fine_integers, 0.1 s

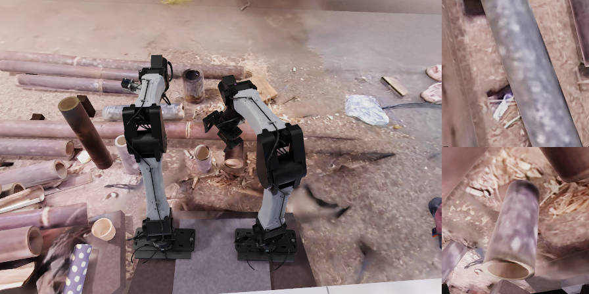R 309 3 202, -3 34 -94, -69 -69 -23, 94. L 499 286 164, 28 47 -84, 95 -24 18, 94. Camera -184 -1 938, 53 -1 -85, 2 -100 3
30852,331,20177,-26243,10340,2295,9361,49911,28584,16438,-21957,-17995,-7923,9364

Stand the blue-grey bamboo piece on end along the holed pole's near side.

30603,-3445,21971,-26435,9942,1189,9424,54120,28002,12873,-19299,-21746,-9247,9442
